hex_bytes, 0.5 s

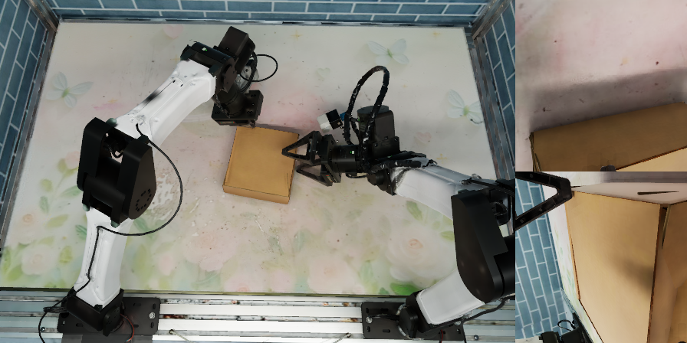R 84 760 316, -89 44 15, 42 90 -11, 81. L -11 774 415, 36 93 0, 92 -36 -14, 0. Camera 839, 0 93 36, 100 0 0

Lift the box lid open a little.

7DF7DE86C8088097F31C9800800800800800800FFF
